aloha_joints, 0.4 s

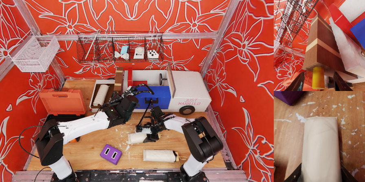R joints 26 95 46 -27 -36 -67, 224 -88 23, -9 60 -79, 99 13 -1, 58. L joints -52 100 75 -12 -65 20, 382 62 242, 92 29 -25, -2 -63 -78, 50. Camera -127 -54 874, 65 1 -76, 0 -100 -1
[-0.915, 1.737, 1.302, -0.213, -1.138, 0.341, 0.55, 0.447, 1.662, 0.797, -0.475, -0.625, -1.176, 0.63]

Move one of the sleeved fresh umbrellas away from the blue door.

[-0.990, 1.658, 1.324, -0.570, -1.136, 0.056, 0.86, 0.410, 1.501, 0.843, -0.643, -0.616, -1.092, 0.19]
